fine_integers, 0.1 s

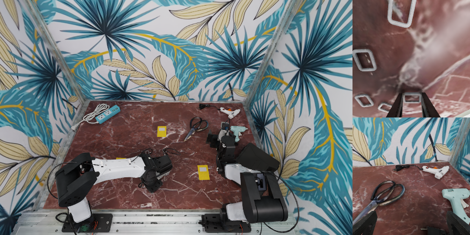R 395 -306 133, 96 -8 -28, -9 -100 -2, 92. L 154 37 17, 0 0 -100, -76 -65 0, 24. Camera -116 -59 882, 63 -2 -77, 0 -100 2
39547,-30590,13295,24815,-1301,18612,9240,15386,3750,1742,28533,-13088,10,2388

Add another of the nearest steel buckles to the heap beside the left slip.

39552,-30592,13316,24807,-1300,18620,9240,16651,5486,7429,28799,-11261,989,0
